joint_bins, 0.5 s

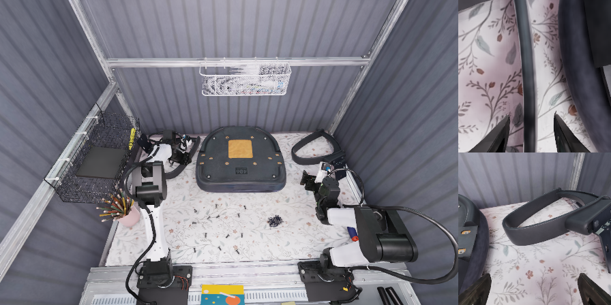R joints -3 84 18 48 8 5, 377 -344 104, 94 -18 -30, -21 -98 -6, 90. L joints 3 132 103 -38 18 24, 537 280 34, 40 -27 -87, -44 -89 8, 44. Camera -126 63 881, 64 -1 -77, -3 -100 -1

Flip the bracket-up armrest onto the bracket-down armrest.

128 128 128 128 128 128 255 125 141 132 137 127 125 128
